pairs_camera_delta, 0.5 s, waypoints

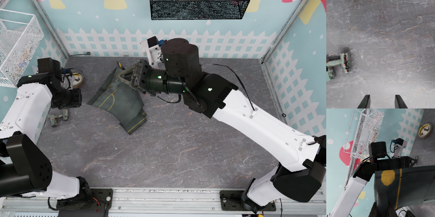R -112 -86 496, -92 -14 37, 34 20 92, 11. L -357 -22 745, -5 18 98, 99 -11 7, 31. Camera 781, 1 -50 -87

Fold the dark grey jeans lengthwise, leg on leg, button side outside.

R: position x=+21 y=+37 z=+50 rotation rx=-1.1 ry=+3.6 rz=+0.8 grip=-11 | L: position x=+0 y=+0 z=+0 grip=+1
